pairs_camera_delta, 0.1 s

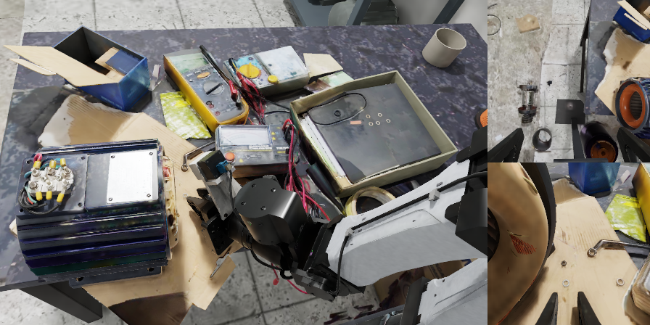R -74 59 566, -73 -27 63, 66 -55 51, 21. L -415 -20 246, -23 6 97, 96 -15 24, 95. Camera 555, 13 -52 -85

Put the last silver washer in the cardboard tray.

R: position x=-5 y=-7 z=-1 rotation rx=+0.6 ry=-0.5 rz=+0.8 grip=+1 | L: position x=+0 y=+0 z=+0 rotation rx=+0.0 ry=+0.0 rz=+0.0
